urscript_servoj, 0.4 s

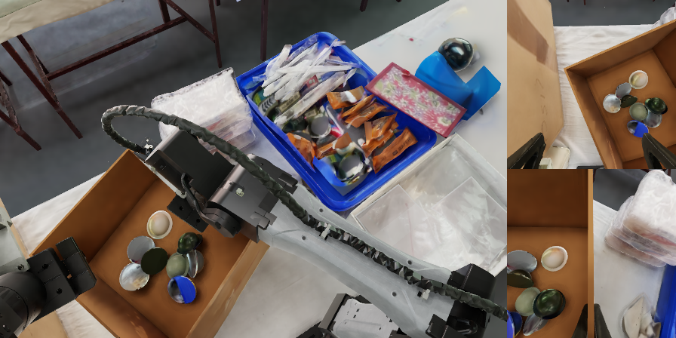R joints 25 78 76 -55 7 -4, 319 -27 221, 53 12 -84, 42 -90 14, 5. L joints 13 77 98 -84 7 11, 273 197 302, 47 -2 -88, -1 -100 2, 93. Camera 60 7 795, 38 -22 -90, -51 -86 0
servoj([0.4366, 1.3653, 1.3268, -0.9682, 0.1183, -0.0673]) # right
rq_move(241) # right
servoj([0.2210, 1.3375, 1.7017, -1.4635, 0.1197, 0.1994]) # left
rq_move(0) # left

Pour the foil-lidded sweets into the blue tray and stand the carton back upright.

servoj([0.4376, 1.3583, 1.3238, -0.9626, 0.1202, -0.0655]) # right
rq_move(255) # right
